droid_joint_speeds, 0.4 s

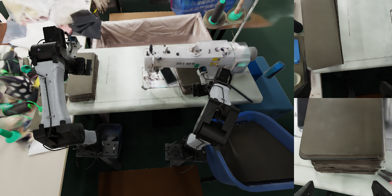R joints -24 82 50 -28 -24 -34, 337 -306 103, 58 19 -79, 28 -96 -2, 79. L joints 14 75 98 -83 5 12, 271 281 311, 49 3 -87, 1 -100 -3, 95. Camera -184 -33 865, 50 2 -86, 4 -100 0

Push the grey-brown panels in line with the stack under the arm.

[-0.14, -0.23, 0.10, -0.22, -0.04, -0.07, 0.16, 0.00, 0.00, 0.00, 0.00, 0.00, 0.00, 0.00]
